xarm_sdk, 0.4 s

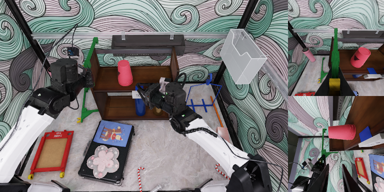R 359 -35 366, 68 73 -10, -6 -8 -100, 32. L 392 184 435, 94 0 -33, 0 -100 0, 13. Camera -127 -54 880, 65 0 -76, -1 -100 -1
right.set_servo_cartesian([359.0, -35.2, 366.0, -95.7, -0.4, -42.8])
right.set_gripper_position(271)
left.set_servo_cartesian([392.5, 183.6, 435.5, -180.0, -70.9, -0.3])
left.set_gripper_position(115)

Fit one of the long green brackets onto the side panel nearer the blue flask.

right.set_servo_cartesian([358.9, -35.2, 365.8, -95.8, -0.4, -42.8])
right.set_gripper_position(277)
left.set_servo_cartesian([392.1, 186.8, 433.8, -174.3, -70.7, -5.3])
left.set_gripper_position(0)
